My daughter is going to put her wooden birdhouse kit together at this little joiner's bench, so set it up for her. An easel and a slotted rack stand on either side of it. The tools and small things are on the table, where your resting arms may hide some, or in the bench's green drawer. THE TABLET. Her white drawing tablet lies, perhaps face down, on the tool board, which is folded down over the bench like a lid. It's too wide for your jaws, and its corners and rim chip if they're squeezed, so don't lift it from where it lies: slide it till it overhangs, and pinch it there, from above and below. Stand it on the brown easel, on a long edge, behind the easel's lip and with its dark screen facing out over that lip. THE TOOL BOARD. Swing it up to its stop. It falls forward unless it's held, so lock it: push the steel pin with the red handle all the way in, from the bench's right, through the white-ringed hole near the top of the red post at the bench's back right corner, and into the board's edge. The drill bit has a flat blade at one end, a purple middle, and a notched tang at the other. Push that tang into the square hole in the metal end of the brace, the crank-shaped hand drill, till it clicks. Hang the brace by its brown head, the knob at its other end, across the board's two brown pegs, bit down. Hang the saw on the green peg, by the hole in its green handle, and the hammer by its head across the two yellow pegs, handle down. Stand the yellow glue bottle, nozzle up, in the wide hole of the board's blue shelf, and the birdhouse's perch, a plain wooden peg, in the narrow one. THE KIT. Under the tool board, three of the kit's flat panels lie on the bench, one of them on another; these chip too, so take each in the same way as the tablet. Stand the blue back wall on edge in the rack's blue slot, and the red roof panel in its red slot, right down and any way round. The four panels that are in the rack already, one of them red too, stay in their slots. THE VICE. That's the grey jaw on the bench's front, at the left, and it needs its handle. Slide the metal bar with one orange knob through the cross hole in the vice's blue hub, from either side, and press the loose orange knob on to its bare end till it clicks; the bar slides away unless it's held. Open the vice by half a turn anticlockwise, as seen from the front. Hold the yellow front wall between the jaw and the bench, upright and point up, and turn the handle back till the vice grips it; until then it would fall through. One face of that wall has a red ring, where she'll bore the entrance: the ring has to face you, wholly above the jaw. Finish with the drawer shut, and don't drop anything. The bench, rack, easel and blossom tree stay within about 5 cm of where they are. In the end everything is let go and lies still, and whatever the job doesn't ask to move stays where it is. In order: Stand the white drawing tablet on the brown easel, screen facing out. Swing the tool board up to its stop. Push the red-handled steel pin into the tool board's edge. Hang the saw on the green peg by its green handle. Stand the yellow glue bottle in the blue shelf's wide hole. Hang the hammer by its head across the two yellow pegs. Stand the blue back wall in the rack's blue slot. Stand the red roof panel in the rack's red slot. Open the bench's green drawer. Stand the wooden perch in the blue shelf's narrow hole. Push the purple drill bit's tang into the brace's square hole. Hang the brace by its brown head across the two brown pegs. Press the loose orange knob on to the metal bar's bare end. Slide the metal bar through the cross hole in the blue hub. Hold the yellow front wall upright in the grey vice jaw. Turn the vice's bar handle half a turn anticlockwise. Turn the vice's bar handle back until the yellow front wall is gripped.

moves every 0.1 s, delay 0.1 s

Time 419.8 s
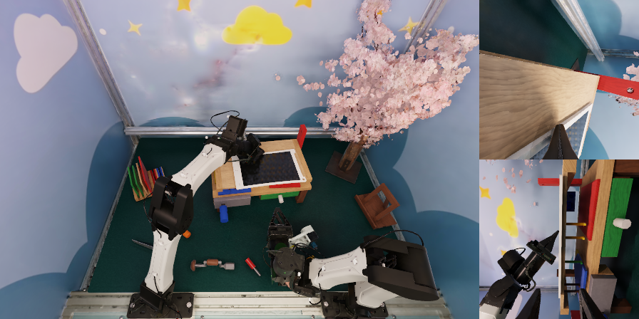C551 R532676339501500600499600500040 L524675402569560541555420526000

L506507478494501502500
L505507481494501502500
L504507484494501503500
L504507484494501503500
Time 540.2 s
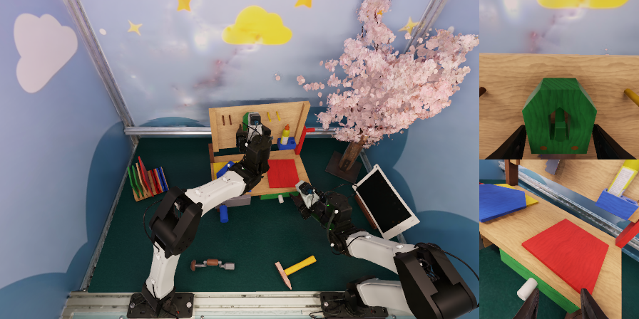C551 R552689364446532578573470562046 L510646408486500599599499514068

R494492462502481482500 L505495476
R495495463501481482500 L506492465502500497500
R495494465501481482500 L507482456503501494500
R493489469503481483500 L506482455502501492473
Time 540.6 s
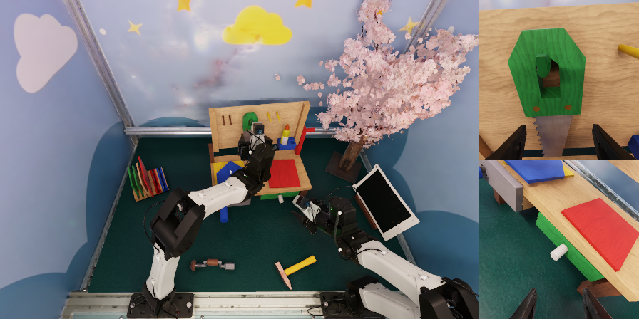C551 R553697350444553564556466576048 L513654401488506599599505512068

R490482475505480485500 L505488459499500491473
R488475484508483490500 L503495470497499492485
R489474487509484492500 L504509475493499493465
R489474489510485493500 L504518476489500493466
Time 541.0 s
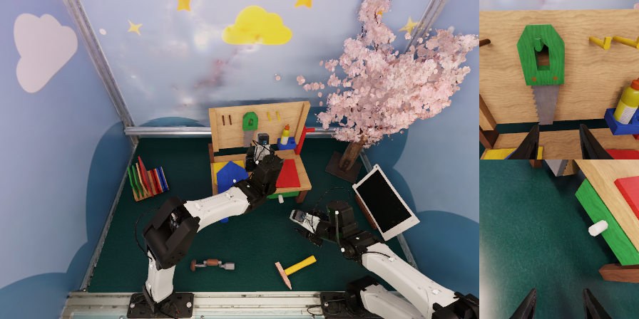C551 R554703340447569549538468587048 L517656391490511599600502509024

R490472492511485493500 L504521476488500493484
R490473493510485492500 L503524476486499493495
R491475493510485491500 L502526478484498493495
R490475497511487494500 L501519483487498493500
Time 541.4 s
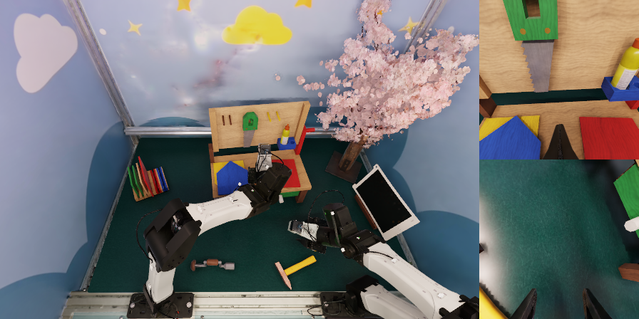C551 R554705332451579537522470593048 L518669385490528596600502510000

R491479496509487492500 L500520488485497492500
R491481495508486491500 L499527492483496493500
R489478501510488494500 L500523495486496494500
R490481501509488494500 L495530500484494496500
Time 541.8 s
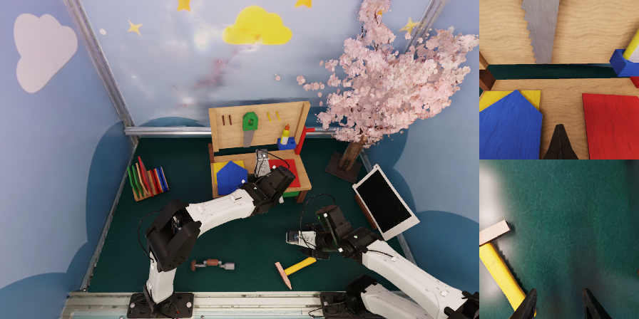C551 R555708324459588525506475597048 L518676381489543589599499512000

R490484499508487492500 L489534504482493497500
R488481504509488496500 L489523507487493497500
R487483503508488495500 L491511504492495497500
R487486501507487494500 L497501501497497498500
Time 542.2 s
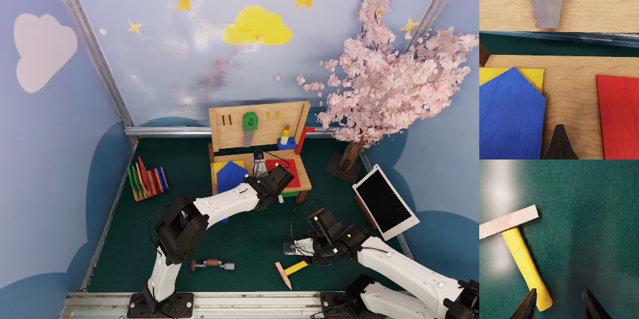C551 R557711318470594516494481598048 L514686382484557580598502518000

R485489497505484491500 L503494501500499497500
R485492497504484491500 L504492503502499497500
R485488504506489497500 L504492503502499497500
R484488507506490498500 L504493503502499498500
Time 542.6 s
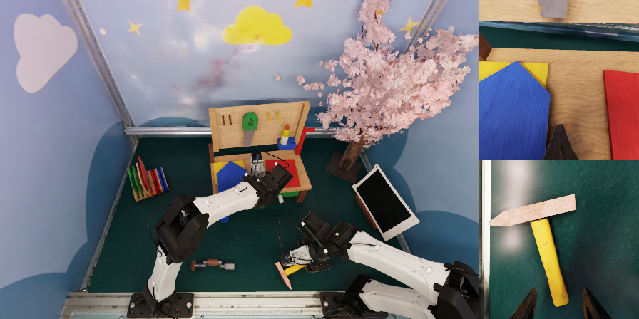C551 R558715312486599505477492597048 L514686382484558580598501519000

R483488507506490499500 L502495502
R480489506506488499500 L501498501
R480488509507491503500
R480487511507492504500
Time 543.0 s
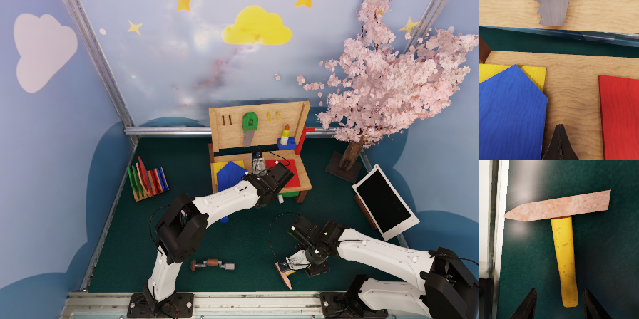C551 R559717309497600499469500595048 L515685382485558580598499519000

R479488511507492505500
R477489510506491504500
R478490509505491504500
R478490509505492504500
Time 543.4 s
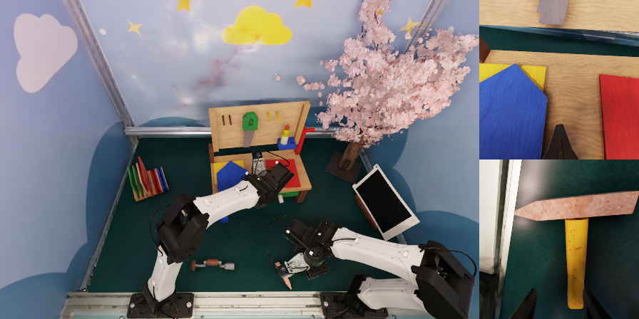C551 R559718307504600496465505594048 L515685382485558580598499520000

R477490510506493506500
R477489512507494508500
R477487513507495510500
R476487514508496510500
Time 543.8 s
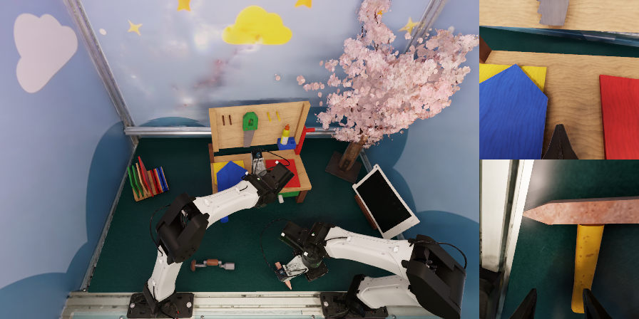C551 R560719306508600495462508592048 L515685382484558580598499520000

R476486515508496511500
R476487515508496511500
R479489513507497510500
R484492510506497508500
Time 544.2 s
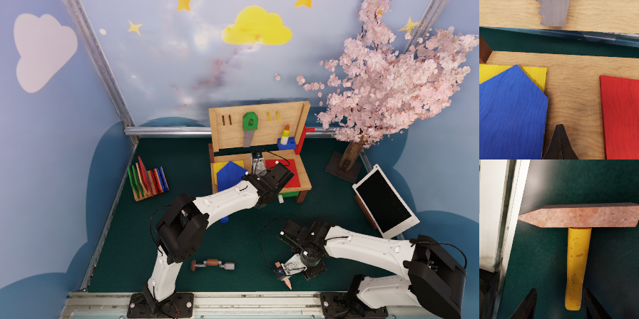C551 R556717308504600499460503592048 L515685382484558580598500520000

R490495506503498505500
R495497503502499503500
R498499501
hold
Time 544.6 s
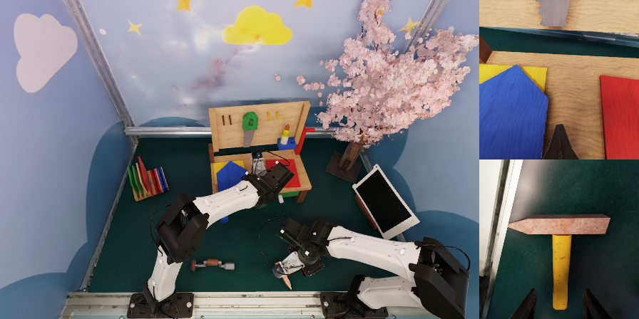C551 R554715310499600502458498591048 L515685382484558580598500520000

hold
hold
hold
hold
R501501499
R501501499
hold
hold
hold
R501501499
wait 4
R502513499499502500500 L504504507
R503524499498503500500 L508508514500501500500
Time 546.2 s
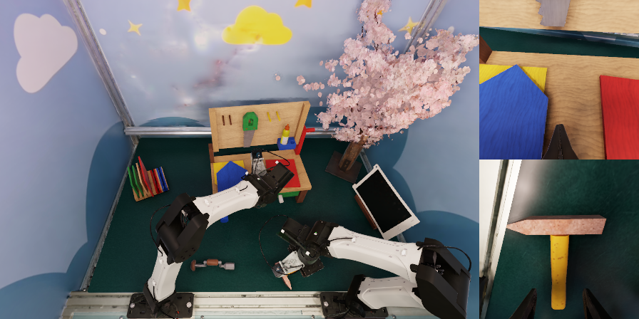C551 R553715310498600502458497591048 L515685383484557580598499520000

R504530499498503500500 L510512517
R501528501498503501500 L507515518
R496518504500503503500 L500512513
R494511505500502504500 L495509509
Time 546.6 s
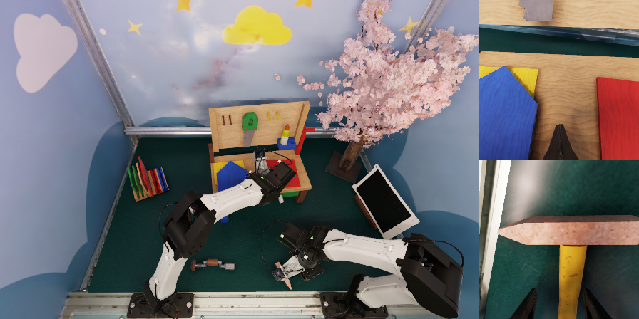C551 R556724309501600500459500591048 L517689387483558580598501520000

R495506503500502503500 L492507504501502498500
R498505501 L489510501
R500504499 L490506499
R501504498 L493496500501502496500
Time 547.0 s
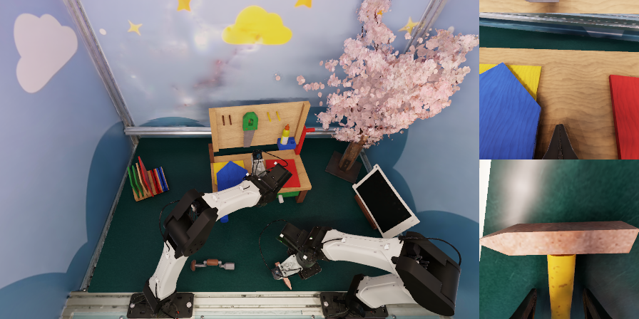C551 R554725310499600502460498591048 L515692388483557580598502520000

R501504498 L494497500500502497500
R501504498 L494497500500501497500
R501503499498501500460 L495497499
R501502499499501500460 L496497499
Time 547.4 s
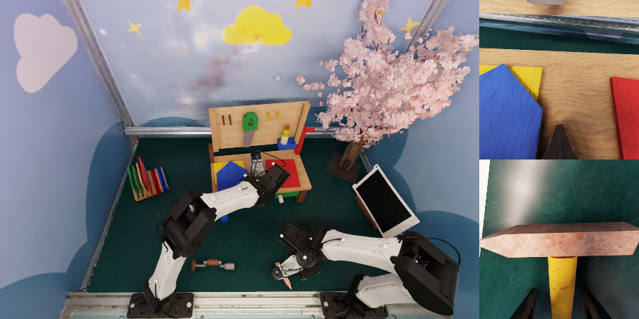C551 R554725310498600501460498592029 L514692388483556581598500520000

R501501499499501500472 L496497499
R502501498499500499481 L496497499
R502496500499500499481 L496497499
R502491502499500499481 L497497499
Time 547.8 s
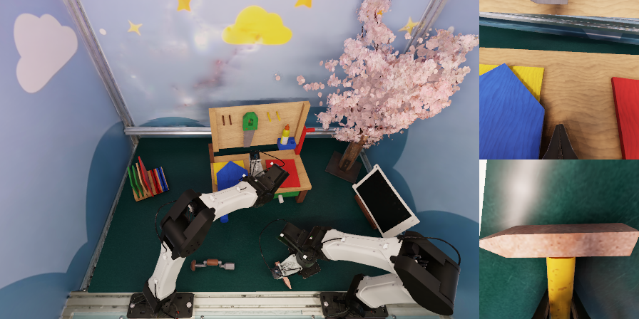C551 R554725310498600501460498592021 L513692388484557581598499520000

R502482505 L498497499
R501474507 L498497499
R497470510 L498497500
R495473510502498502490 L498497500
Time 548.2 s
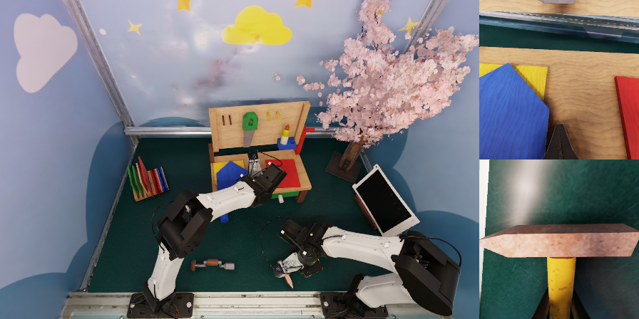C551 R555722311501600499463501593020 L512692387485558580598499519000

R496480506502498502490 L495498500
R497486503501497502490 L491498500
R497488503501497502490 L492498500
R495488505502497503490 L492499501
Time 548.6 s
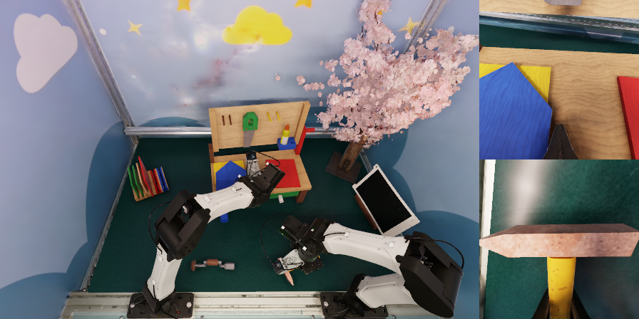C551 R556720311501600498463502593020 L510692387485558580598498519000

R494488505503498503490 L493501501
R493489505503498503490 L493501500
R495493503502499502490 L491503500
R498497501 L491505500
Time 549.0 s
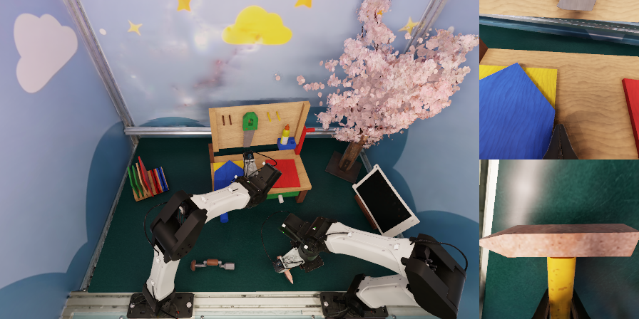C551 R554717313499600500462499592020 L508692387486557581598498519000

L492505499
L493505500
L494504500
L495504500
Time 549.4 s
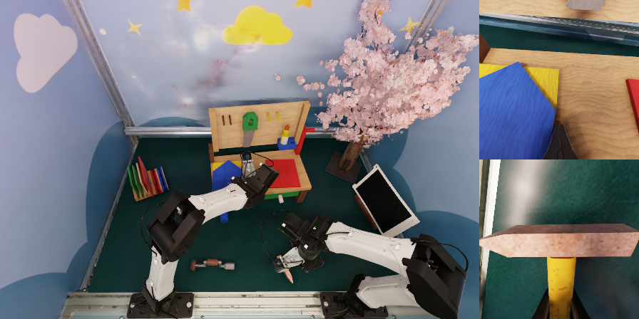C551 R555717313499600500462500592020 L507692387487557581598497518000

L495504500
L495504500
L495504500
L496504500
L496504499
L497504499
L497504499
L497504499
L497504499
L497504499
L497504499
L497504499
L497504499
L498503499
L498503499
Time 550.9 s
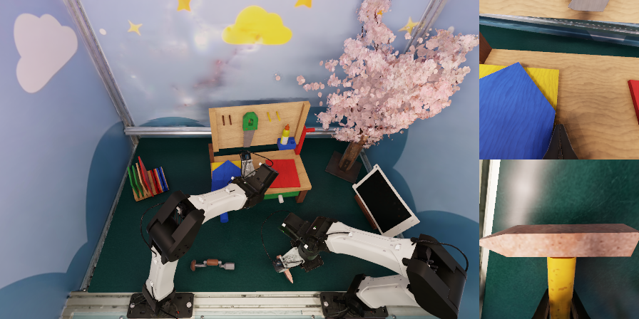C551 R555717313499600500462499592020 L507692387486556581598497519000

L498503499
L499503499
L504498500
L508494500
L514490500
L520487500500501500500
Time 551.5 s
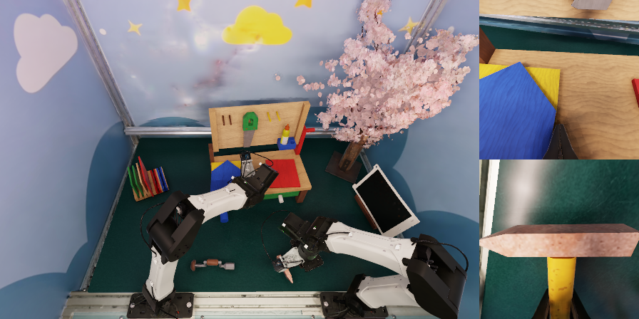C551 R555717313499600500462499592020 L506692386483558580598501519000

L519488502502502498500
L515489502503501496500
L511491502504502495500
L508493502504502494500
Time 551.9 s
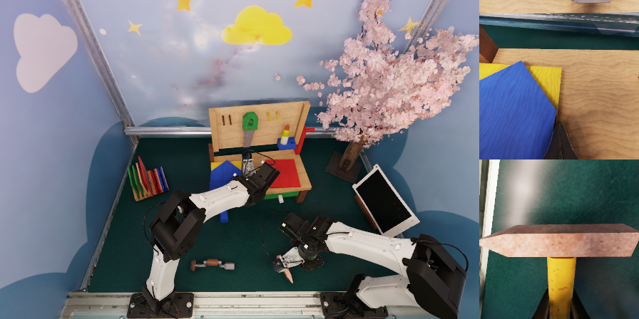C551 R555717313499600500462499592020 L505692386481560578598504520000

L506494501504502494500
L506493502504502494500
L506493502503502495500
L507493502502502496500
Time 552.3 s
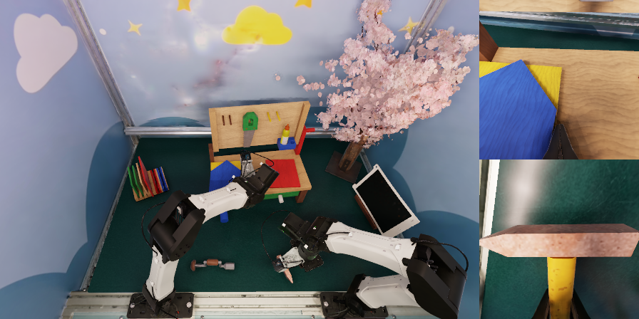C551 R555717313499600500462499592020 L505693386483558580598502520000

L507493502502502496500
L507493502502501496500
L507493502502501497500
L507493502502501496500
L507493502502501497500
L506493502502501497500
L504493501502501497500
L501493501502501497500
L497494501502501497500
L494494500502501497500
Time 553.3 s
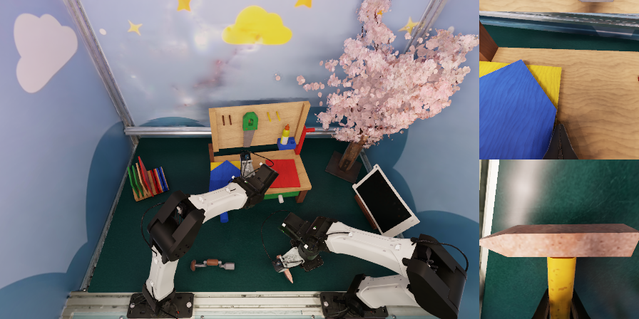C551 R555717313499600500462499592020 L505693386483558580598501520000

L491495500
L490496500
L490496500
L490496500
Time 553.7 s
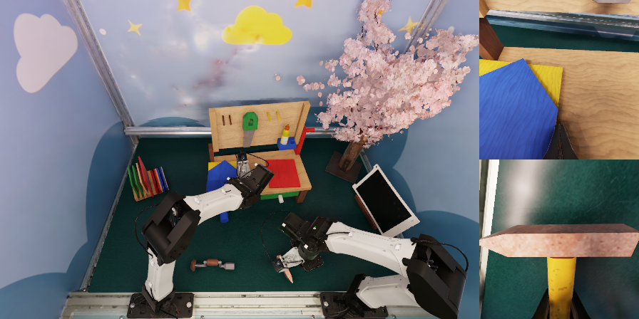C551 R555717313499600500462499592020 L502693385484558580598500519000

L491496500
L491496500
L491496500
L491496500
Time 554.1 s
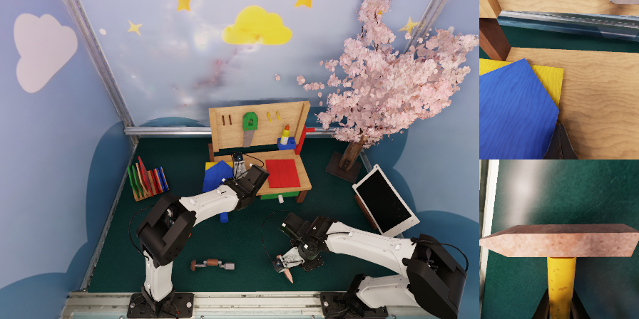C551 R555717313499600500462499592020 L499693385485558580598499519000

L493496501
L497496501
L499496501
L500496501
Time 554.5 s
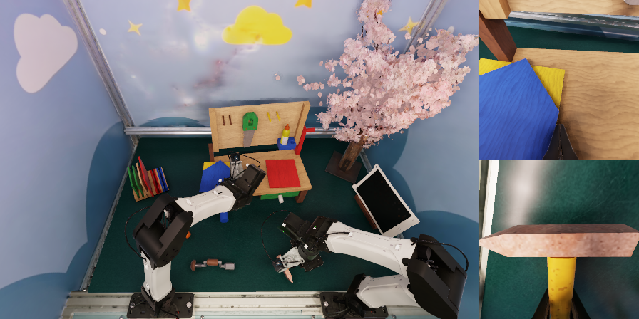C551 R555717313499600500462499592020 L497693385484558580598500519000

L500496501
L500496501
L500496501
L500496501
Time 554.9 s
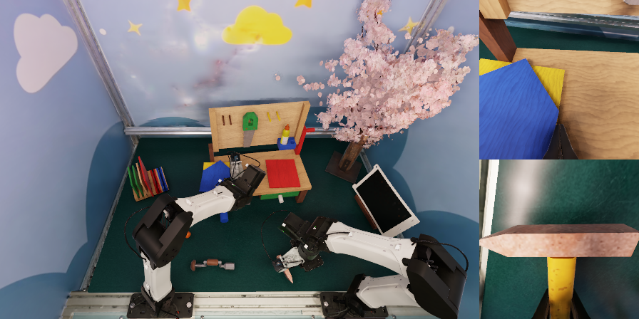C551 R555717313499600500462499592020 L497693385485558580598500519000

L501496501
L501496501
L501496501
L501497501
L502497501
L502498501
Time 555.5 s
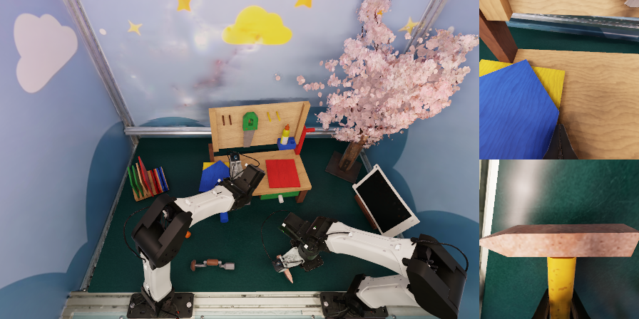C551 R555717313499600500462499592020 L496692385485558580598499519000

L502498500
L502499500
L502499500
hold
R497491508503504506490 L508499500
R494483516506509511490 L515499500
R491475522508513515490 L515494501
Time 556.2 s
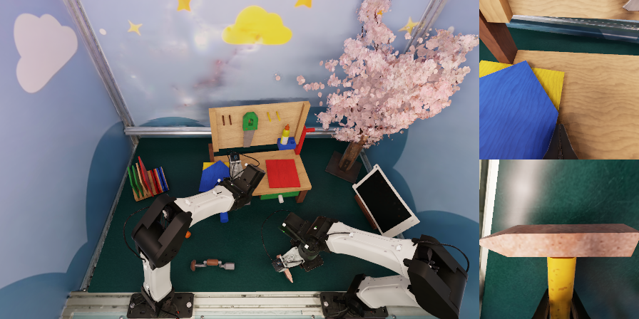C551 R554715314495600503464495593020 L497691385485557581598499519000

R489473525509515518490 L514491501
R486472525508516519490 L509489500
R484470526509516520490 L504488499497500503500
R481468528509516521490 L497488498496500501514
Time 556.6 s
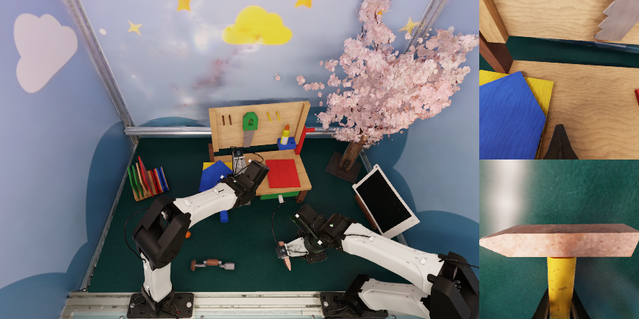C551 R554708321483597514481483597020 L500685386487555582598496519000

R480466530510516522490 L490488497496501499506
R478464532511516523490 L477486494496503492507
R478462534512516524490 L468482492496506486500
R480469527510511519490 L474489493496505489500
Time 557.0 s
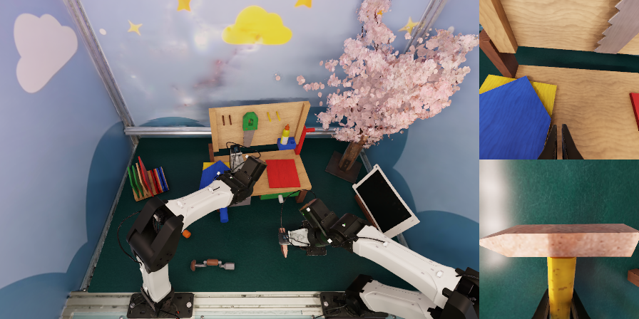C551 R552701327471592526500473596020 L494680385490558581598491518009

R480467528510512520490 L479491494496508486509
R479465530511512521490 L482496494495510483509
R481467528511511519490 L487503492495510486505
R480463531513512520490 L482496494496510483509
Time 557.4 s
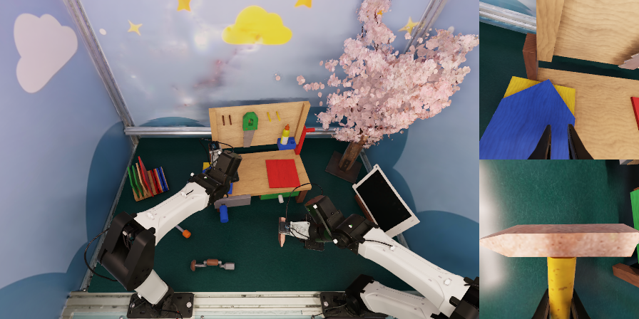C551 R550696332464586535515468594020 L482676383500561580596477517018

R480461533513513521490 L485494493497513480509
R480456537515515524490 L483496490496515477513
R481453540516517525490 L480494490496514476509
R481450541518518526490 L488495490497516475510
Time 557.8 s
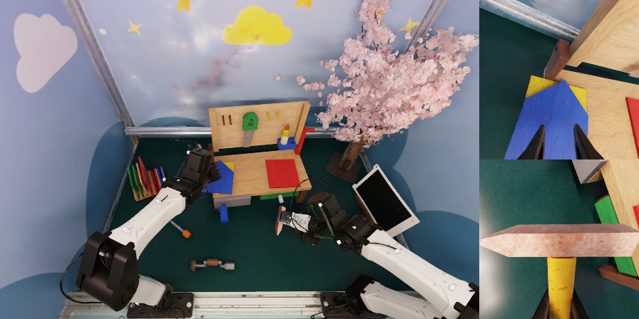C551 R547690337457578546531465588020 L471673381516561578590459513034

R483450542518519525490 L492498489497517474506
R483449541518519525490 L495502488497518474500
R483449540519519526490 L496502488497518473500
R484448540519519526490 L499502487498518473500
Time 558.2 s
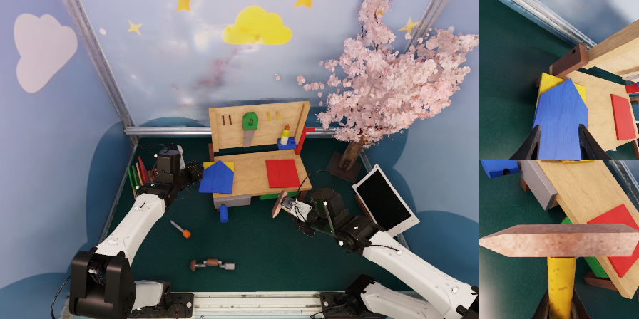C551 R544681346454565561552464578020 L462674378536557574579439509040

R484448539519519526490 L500501487499518472500
R486448540519519526490 L502502487499517472500
R486449540519520526490 L503503487499517471500
R488446540519520527490 L505507488498517471500
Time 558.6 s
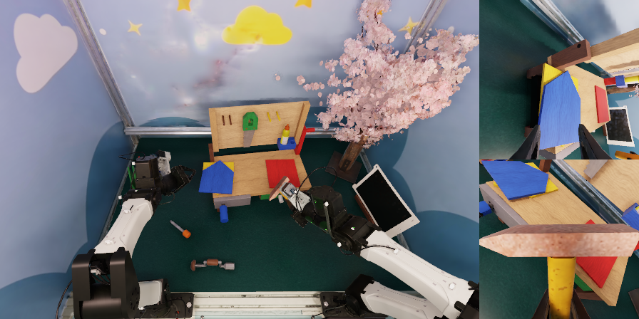C551 R541674353456550574569466564020 L457676374555546569562422503040

R489443539520521528490 L505513488497516471500
R490439539521521528490 L506515488497516471500
R490435538522521529490 L507515488498516471500
R491430538523521530490 L508515488499515471500
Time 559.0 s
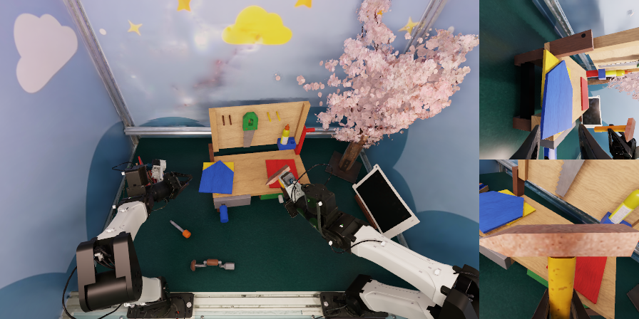C551 R538669361463538585583472549020 L456683372571533562540408503040

R494433530521516526490 L509508491500513478500
R495430529522517527490 L508508490501512479500
R496431529522517527490 L509509491502512478500
R493431533522519529490 L509521488500513475500
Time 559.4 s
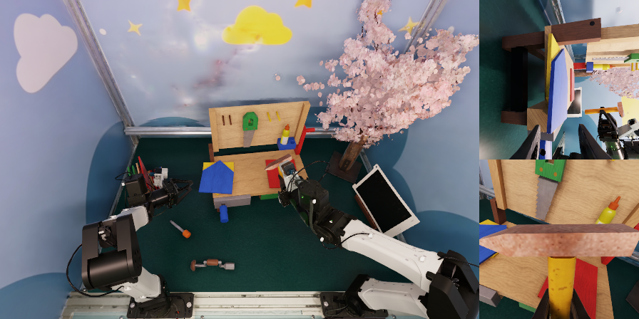C551 R536661369471524593592480533020 L457688370581517556520402502040

R495435537520517527490 L508515490500511481500
R498438540519516525490 L505497493504509489500
R502446530517512521490 L503485495508507495500
R503453529515509518490 L502487495506506497500
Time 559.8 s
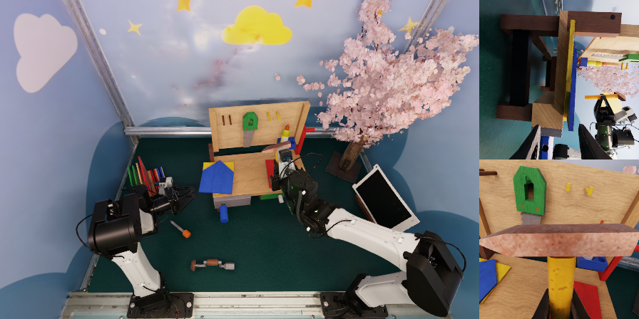C551 R533653378481513597597490521020 L458693368585506552505400503040

R504460528513506515490 L502496495502505498500
R501463530512505513490 L502502495500504498500
R500465525511503512490 L502505495498504498500
R497466520511501511490 L501505496498503498500
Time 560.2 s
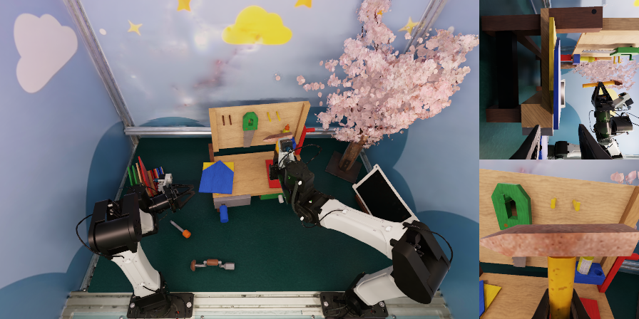C551 R534652386486510598599492515020 L459691368587503550504400499040

R496466517511500511490 L501504497498502499500
R496466517511500510490 L501502498
R496468516511500510490 L501502499
R497468516511500510490
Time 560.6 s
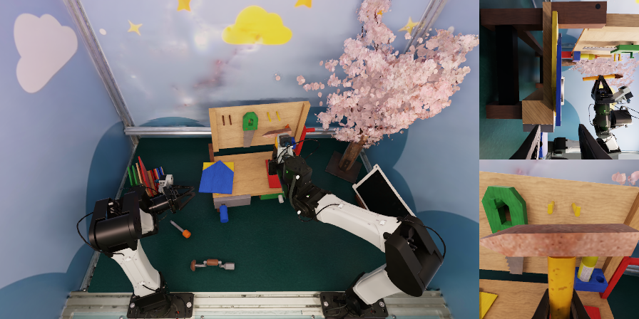C551 R533651389486510598599493515020 L459691367588503548503400500040

R497468515511500510490
R497467516511500510490
R497467513511500510490
R497467510511500510490
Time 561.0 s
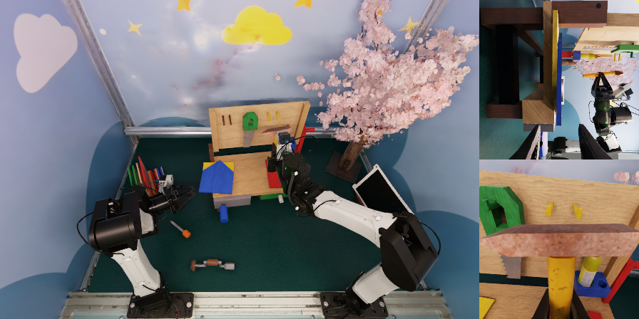C551 R533651392486510598599493515020 L459691367588503548503400501040

R498468508511500510490
R498468507511500510490
R499470506510500509490
R500475503509501507490
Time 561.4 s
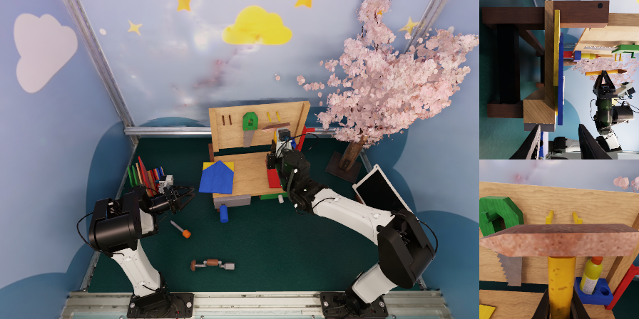C551 R532648394485506599599497515020 L459692367588503548503400501040

R500482501507500505490
R500489500505500503490
R500495500
hold
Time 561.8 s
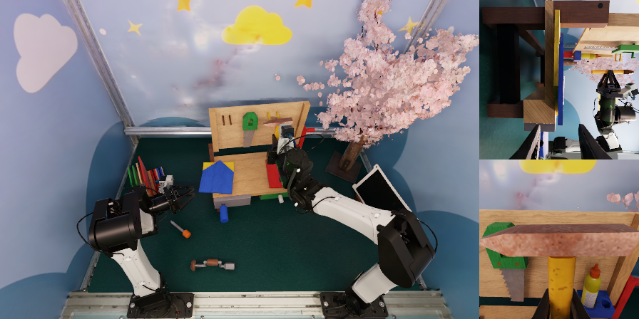C551 R532643394485499599599501515020 L459692367588503548503400501040

R500502500
R500503500
R500503500
R500503500
R500503500
R500503500
R500503500
R500503500
R500503500
R500502500
R500502500
R501502500
R501502500
R500502500
R500502500
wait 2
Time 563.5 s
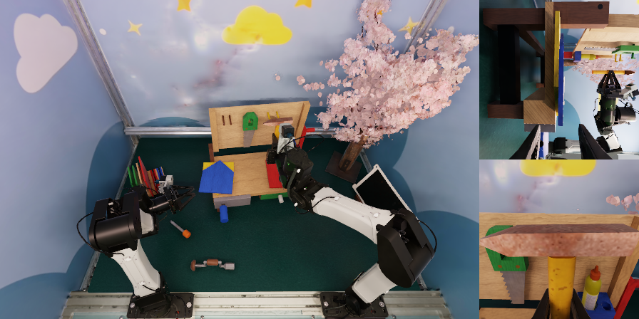C551 R532643394485499599599500515020 L459692367587503548503400501040

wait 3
R499501502500501502490
R497501504500502503490
R497501505500502503490
R497497506501501503490
